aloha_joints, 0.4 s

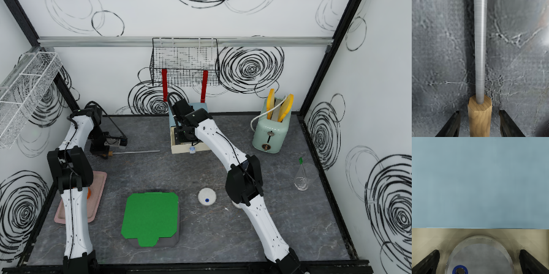R joints 34 143 146 -68 12 25, 493 -11 127, 45 5 -89, 11 -99 0, 89. L joints 9 150 138 -77 -1 94, 503 380 20, 3 1 -100, -100 -8 -3, 44. Camera -132 -48 895, 63 -2 -77, -2 -100 1
[0.164, 2.612, 2.413, -1.343, -0.014, 1.634, 0.49, 0.597, 2.498, 2.541, -1.187, 0.209, 0.440, 0.99]

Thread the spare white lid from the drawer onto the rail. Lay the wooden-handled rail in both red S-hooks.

[0.160, 2.619, 2.418, -1.356, -0.017, 1.630, 0.00, 0.597, 2.493, 2.531, -1.180, 0.210, 0.440, 0.67]
